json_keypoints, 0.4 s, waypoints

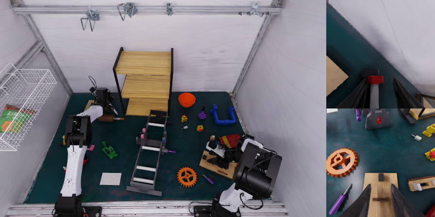R 247 -313 46, 28 65 -70, 91 -41 -1, 43. L 701 320 28, 85 21 -49, 47 -72 50, 54. Camera -139 -67 873, 66 0 -75, -1 -100 0
{"right": {"points": [213.4, -391.0, 130.9, 218.3, -299.9, 46.8, 276.0, -325.7, 46.0]}, "left": {"points": [599.7, 295.2, 86.3, 718.7, 293.5, 46.3, 684.0, 347.1, 9.0]}}

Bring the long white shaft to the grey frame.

{"right": {"points": [213.4, -390.9, 130.9, 217.6, -299.4, 46.9, 276.4, -325.7, 45.9]}, "left": {"points": [599.8, 295.1, 86.4, 709.3, 308.0, 36.2, 693.4, 332.5, 19.1]}}
